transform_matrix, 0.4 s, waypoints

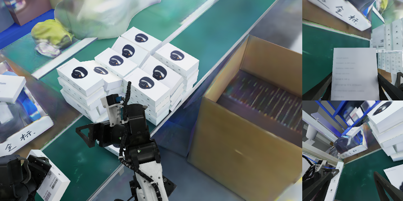R 234 -244 209, 93 25 -25, 3 -76 -65, 94. L 284 -62 138, 49 -53 -70, 0 -80 60, 79. Camera -203 -6 912, 40 -48 -78, -77 -63 -1
right matrix: 0.356 0.028 0.934 0.234 -0.597 -0.762 0.250 -0.244 0.719 -0.647 -0.255 0.209; gripper: 0.094
left matrix: 0.873 0.001 0.488 0.284 0.295 -0.797 -0.527 -0.062 0.388 0.604 -0.696 0.138; gripper: 0.079

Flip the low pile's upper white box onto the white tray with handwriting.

right matrix: 0.496 -0.073 0.865 0.221 -0.255 -0.965 0.065 -0.280 0.830 -0.253 -0.497 0.157
left matrix: 0.808 0.087 0.583 0.286 0.189 -0.975 -0.115 -0.034 0.558 0.203 -0.804 0.076; gripper: 0.068
